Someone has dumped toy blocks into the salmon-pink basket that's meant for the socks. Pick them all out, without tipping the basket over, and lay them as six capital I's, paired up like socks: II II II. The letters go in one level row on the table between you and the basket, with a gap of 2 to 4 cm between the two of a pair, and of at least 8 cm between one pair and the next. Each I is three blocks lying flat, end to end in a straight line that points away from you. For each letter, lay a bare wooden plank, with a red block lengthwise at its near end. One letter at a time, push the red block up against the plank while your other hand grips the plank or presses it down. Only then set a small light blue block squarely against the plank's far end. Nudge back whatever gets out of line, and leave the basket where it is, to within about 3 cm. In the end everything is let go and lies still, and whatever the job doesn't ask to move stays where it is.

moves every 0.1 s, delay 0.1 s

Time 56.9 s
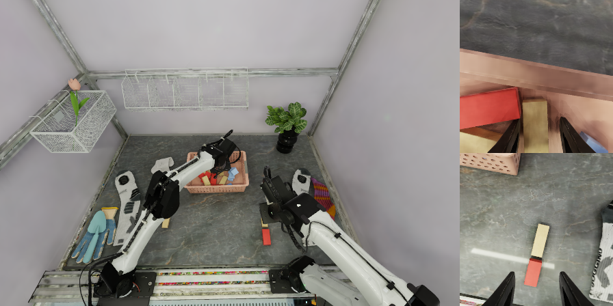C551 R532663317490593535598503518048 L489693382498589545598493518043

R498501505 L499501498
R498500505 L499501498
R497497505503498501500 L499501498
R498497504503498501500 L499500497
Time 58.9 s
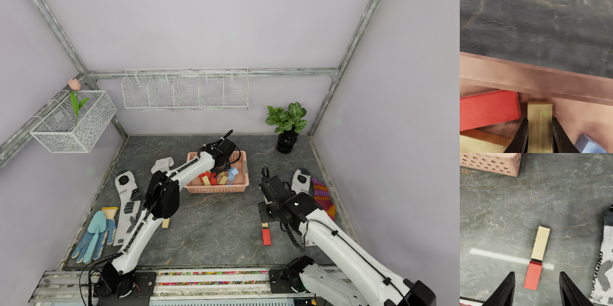C551 R532664318491593535598503519048 L489693382498589546598492518024

R500498501 L499478494
R500498501 L498466490
R500498501 L499455488500500500490
R500498501 L496448482501502499490
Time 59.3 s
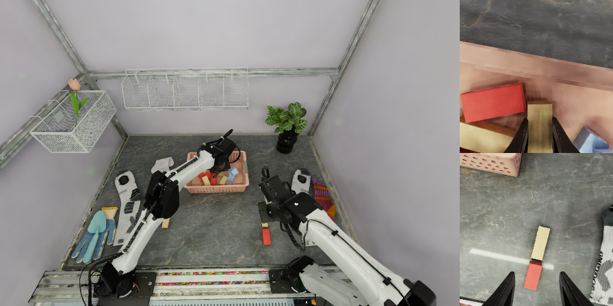C551 R532664318491593535598503519048 L487692380496590543598495518024

L493437479503503498490
L492431477504503497490
R496495507500499500537 L490433475505504496490
R491491513500499500537 L488443472504505497490
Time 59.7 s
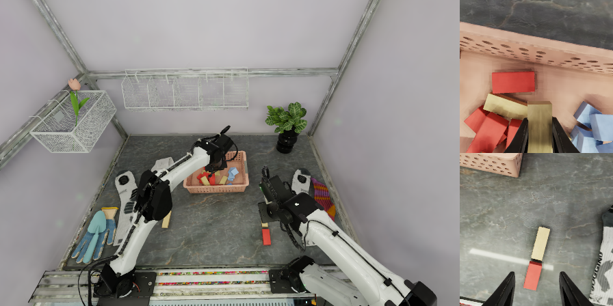C551 R532664318490593536598503519048 L484682375496591541598496518024

R487486518501499500520 L486453468503505498490
R489487515 L494463480504504497490
R486486519 L494465479505505497490
R482484525501499501500 L491467475505505497490
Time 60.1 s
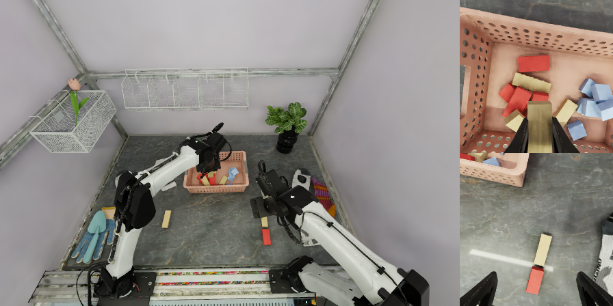C551 R529661322490593536598502520085 L477670366497591541599496515024

R476481532 L486466467504506497490
R482486523 L494465478506505496490
R481488523501498501500 L495467478507505495490
R479489525 L492474475506506495490
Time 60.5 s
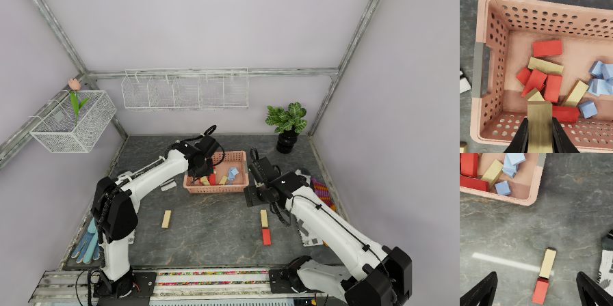C551 R523657331489592537598503521085 L471665357498591541599497511024

R473487533501498500500 L485481465504506497490
R478491525 L492478476505505496490
R479493524500498500500 L493479478507505495490
R478494527 L492485476507505495490
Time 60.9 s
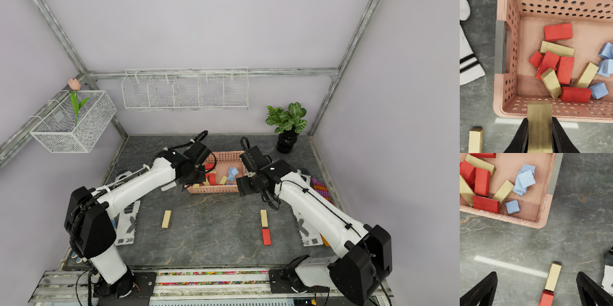C551 R516654339488592538597503523085 L465664347500591541600496508024

R472493534501498500500 L486493467505506496490
R478497524 L493488478505505496490
R479500523 L494490481506505495490
R476500526500498500500 L494496480506505495490
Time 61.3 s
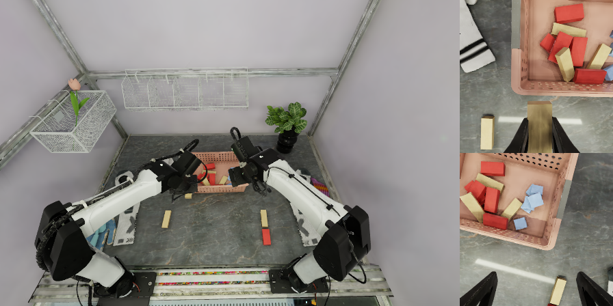C551 R509652348488591539597503524085 L458665337502591541600496504024

R470501534 L487505471505505497490
R478504524 L493498480505504496490
R478507523500498500500 L496499485506504495490
R476508524 L497505487507504495490
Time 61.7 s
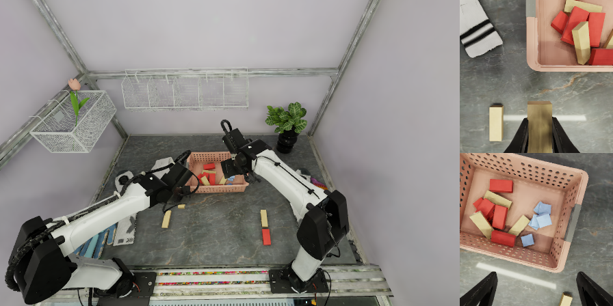C551 R502652357487591539597503526085 L452669328503591541600496501024

R469508532501497500500 L492514480505505496490
R475509524 L497507487505504496490
R476513523 L502504493506504495490
R475514524500498500500 L504506497507503495490
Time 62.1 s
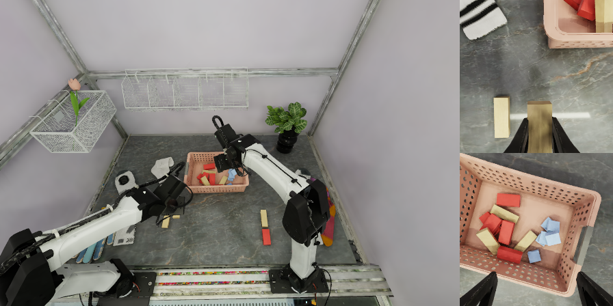C551 R495654365485590540596503528085 L447676321504592540600496499024

R469515531 L501514493506503496490
R477516521 L503507496506503496490
R477520519499498500500 L506504500506502495490
R477522519 L508502503507502495490
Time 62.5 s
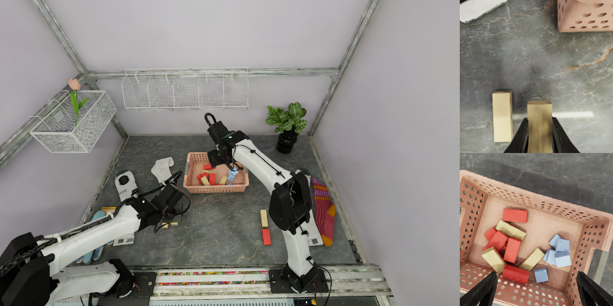C551 R487658373484590541596503529085 L444684317504592540600496498024

R470523526501498500500 L507507501506502495490
R470529524 L507502502505502496490
R475530519499498499500 L508495505506502496490
R480526514 L510489508506501495490
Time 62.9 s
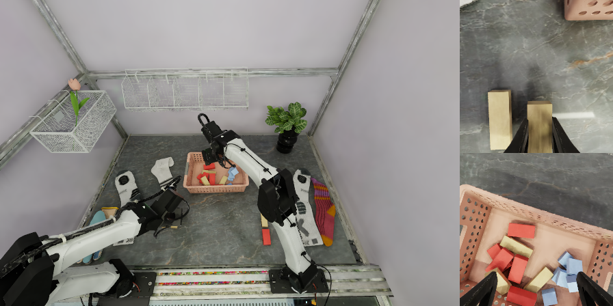C551 R480662380483589542595504530085 L443688315505591540600496497024

R484520513500499500500 L509490506505501496490
R489514507 L508490504505501497490
R490514505 L507491504504501497490
R490515505 L507491504504501497490
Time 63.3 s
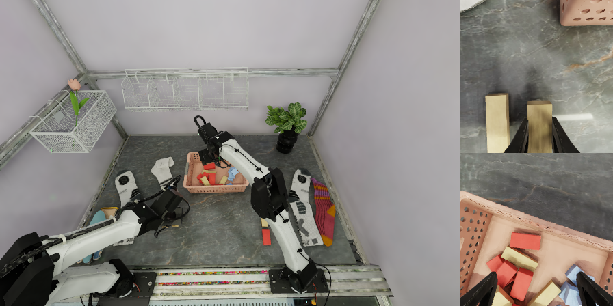C551 R476668384483589542595504531085 L444688316506591542600495497024

R489516507 L506491504504501497490
R490518506499499499500 L506491504504501497490
R491517505 L506491504504501497490
R492517504 L506491503504501497490
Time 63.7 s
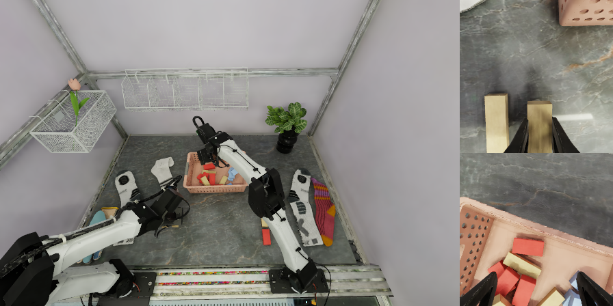C551 R473670386482589543595504532085 L445688316507590542600494497024

R492516504 L506491503504501497490
R493515502 L506492503503501498490
R495514500 L505494502503501498490
R497513498 L505494502502501498490
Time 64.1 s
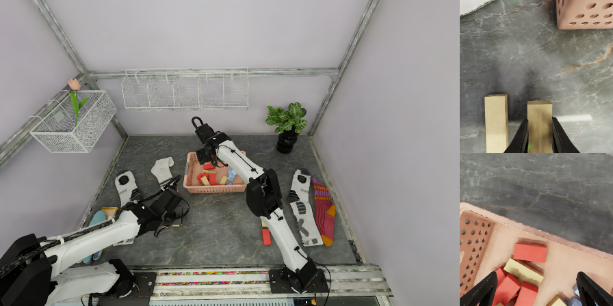C551 R472671387482588543595504532085 L445687317507590543600493497024

R497511498 L505494502502501498490
R498511499 L505494502502501498490
R497511498 L505494502503501498490
R497511498 L505494502502501499490
R497511499 L504494502
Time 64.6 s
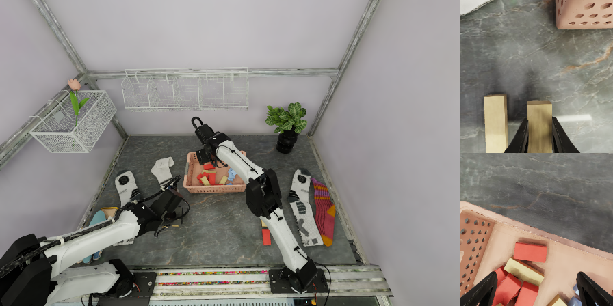C551 R472671387482588543595504532085 L445687317508590543600493496024

R498511499 L503495502
R498512499 L503495502
R498512499 L503495502
R498512498 L503495502
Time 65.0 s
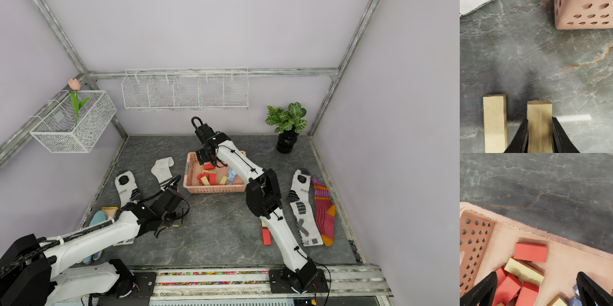C551 R472671387482588543595504532085 L445687316508590543600493496024

R498512499 L503495502
R498513498 L503495502
R498512499 L503495502
R498513499 L502495503
R498512499 L502495503
R498512499 L501496503
R498512499 L501496503
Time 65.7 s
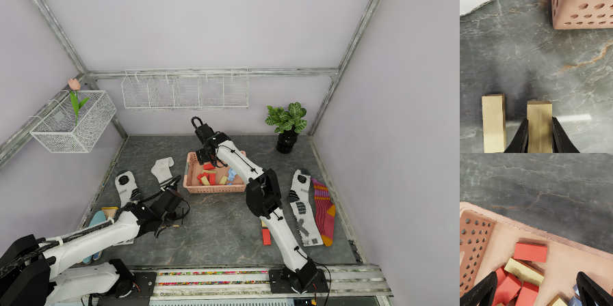C551 R472671387482588543595504532085 L446687316509590544600493495024

R498512499 L501496503
R498512498 L501497503
R498512498 L501497503
R498512499 L501496503
R498512498 L501497503
R498512499 L501497503
R498512499 L501496503
R498512499 L501496503
R498512498 L501497503
R498512499 L501497503
R498512499 L501496503
R498512499 L501497503
R498512498 L501496503
R498512499 L501496503
R498511499 L501497503
R498510499 L501497503
R498508499 L501497503
R498507499 L501497503
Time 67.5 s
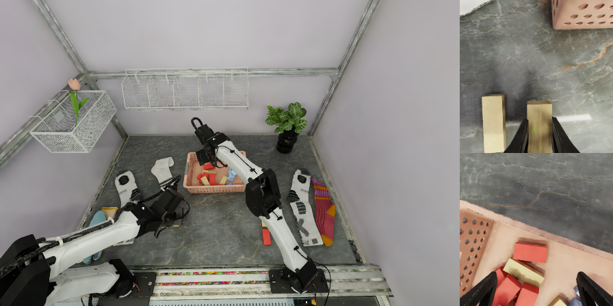C551 R472672387482589543595504532085 L446687316509589544600493495024

R498507498 L501496503
R498508499 L501497503
R498508499 L501497502
R498508499
R498508499
R498508499
R496516498501503500500 L500509501500498501490
R494525498504506500500 L501519501498496503490
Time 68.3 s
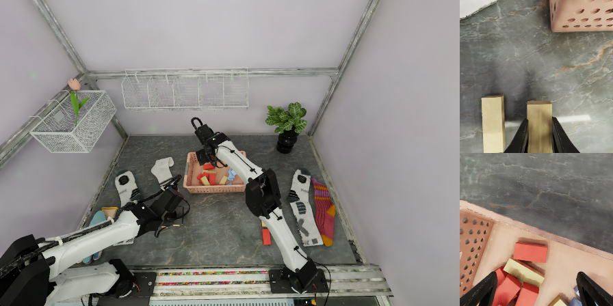C551 R472672387482589543595504532085 L446686317509589544600492495024

R492534497506510500500 L500526501498496503490
R489522500510512503500 L498529500498496503490
R488499508513511506500 L497521500499497501490
R490491514512509507500 L496515499500497501490
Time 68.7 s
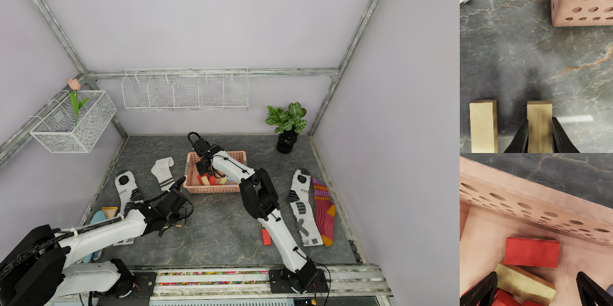C551 R471688383490590542596498528085 L447690317507590543600494496024

R496493515508507506500 L496511498
R499496514506505505500 L495511497499498502490
R500502511504504503500 L494512496498498502490
R502505508502503502500 L493512495498498502490
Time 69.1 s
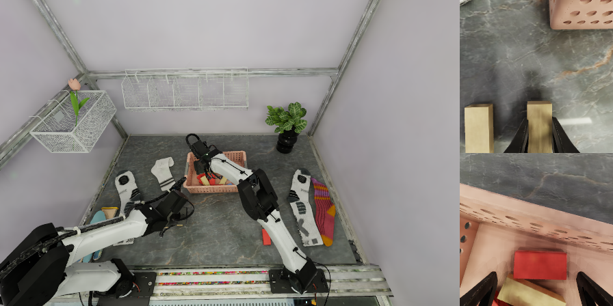C551 R468688386488586550597500524085 L448691318508589545600493497024

R503510507501503501500 L493512495497498502490
R503513506500503501500 L493512494497498503490
R503516506500503501500 L493512495497498503490
R503519505 L493512495497498502490
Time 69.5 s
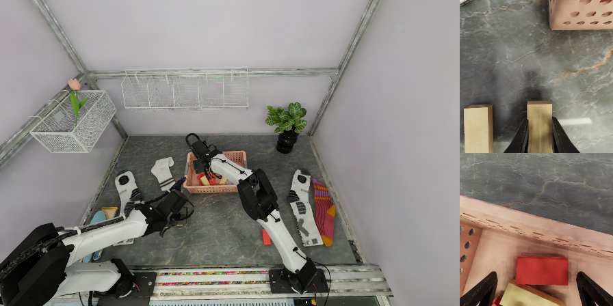C551 R467688388487584552597501523085 L448691319508589545600493497024

R503517505 L493511495497498502490
R504514504 L493511495498498502490
R505513503 L493511495498498502490
R505511502 L493511495497498502490
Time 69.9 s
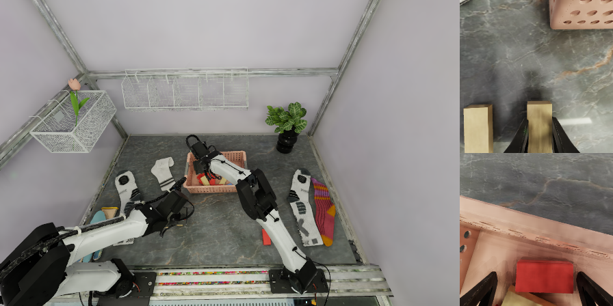C551 R466690388486584552597501523085 L448692319508589545600493497024

R505510502 L493511495497498502490
R505511501 L493511495497498502490
R505510502 L493511495497498502490
R505511501 L493511495497498502490
R505511501 L493511494497498502490
R505510501 L494510495498498502490
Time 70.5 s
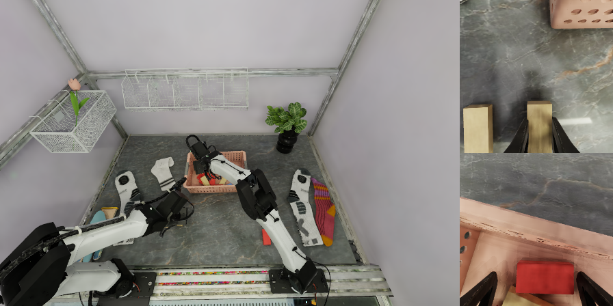C551 R466690388486584553597501523085 L448692318507589544600493497024

R505510502 L496507496
R505510502499503500500 L497504498
R505510502 L497504499
R505510502 L497504499
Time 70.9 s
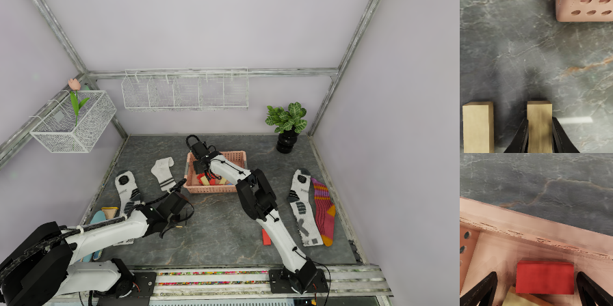C551 R466690388486584553597501523085 L447693317507590544600494498024

R505510502 L497504499
R505510502 L496504499
R504509501 L496504499
R504507501 L497503499
R504504501 L498503499
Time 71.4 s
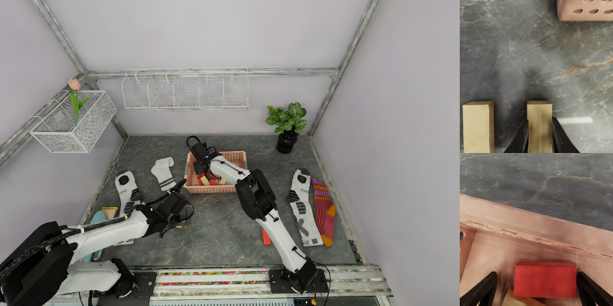C551 R466692388487584552598502522085 L447694317506590544600494498024

R502501501 L498503499
R502500501 L498503499
R502500500 L498502499
R502500500 L498502499
